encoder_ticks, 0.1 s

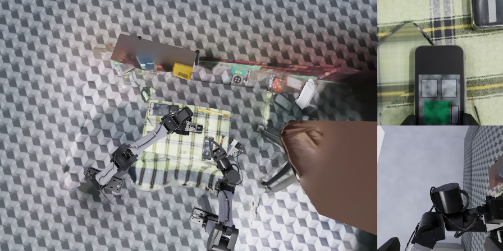R joints 5 92 38 54 -44 85, 405 -149 226, 65 76 0, 5 -4 -100, 83. L joints -32 142 120 -49 20 45, 440 -29 28, 8 -45 -89, -99 -17 0, 46. Camera 380 -46 1331, 5 2 -100, 35 -94 0
2110,3092,2485,2659,1547,3017,83,1687,3664,3413,1496,2281,2556,46

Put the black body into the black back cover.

2110,3092,2485,2659,1547,3017,84,1687,3669,3420,1486,2282,2556,42
